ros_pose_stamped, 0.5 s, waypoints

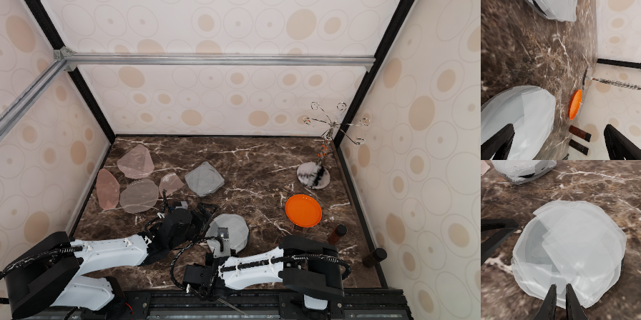R 165 -23 63, 76 0 -65, -1 -100 -1, 8. L 259 25 105, 64 -57 -51, 37 -35 86, 94. Camera -114 -64 893, 63 -2 -78, 0 -100 2
right_pose: {position: {x: 0.1647, y: -0.0226, z: 0.0633}, orientation: {x: -0.908, y: 0.005, z: -0.420, w: 0.002}}
right_gripper: {position: 0.0079}
left_pose: {position: {x: 0.2593, y: 0.0252, z: 0.1047}, orientation: {x: 0.796, y: 0.347, z: 0.206, w: 0.451}}
left_gripper: {position: 0.0937}

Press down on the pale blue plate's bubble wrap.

right_pose: {position: {x: 0.1648, y: -0.0226, z: 0.0635}, orientation: {x: -0.908, y: 0.006, z: -0.420, w: 0.002}}
right_gripper: {position: 0.0074}
left_pose: {position: {x: 0.2640, y: 0.0156, z: 0.1167}, orientation: {x: 0.786, y: 0.344, z: 0.206, w: 0.470}}
left_gripper: {position: 0.0950}
